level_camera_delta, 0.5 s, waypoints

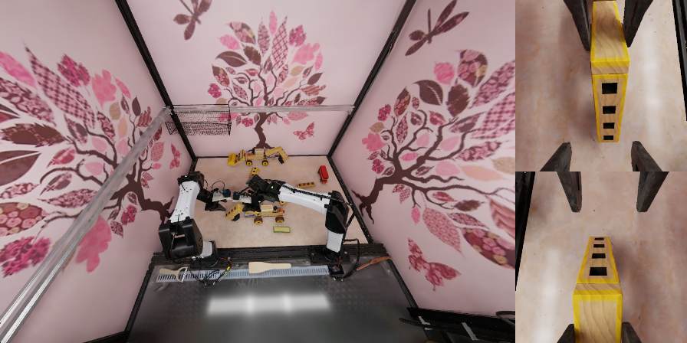R -67 711 348, -62 78 -4, -6 0 100, 31. L -174 697 353, 59 80 2, 2 1 -100, 43. Camera 871, 0 77 64, 100 0 0

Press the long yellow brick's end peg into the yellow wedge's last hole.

R506506506502504490469 L498500500499500500499
